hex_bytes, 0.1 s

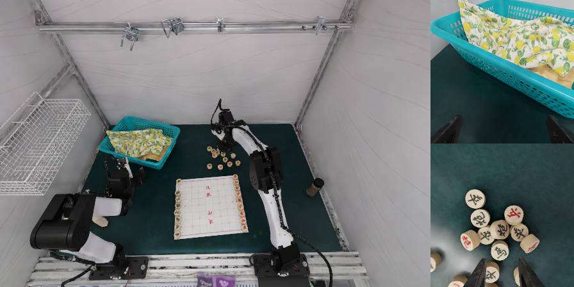R 42 814 654, -21 93 30, 78 -3 62, 35. L -391 793 496, -23 42 88, 97 -1 26, 93. Camera 872, 0 77 64, 100 0 0

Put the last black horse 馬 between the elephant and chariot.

7E180482E8117E6808A1C800800800800800800000
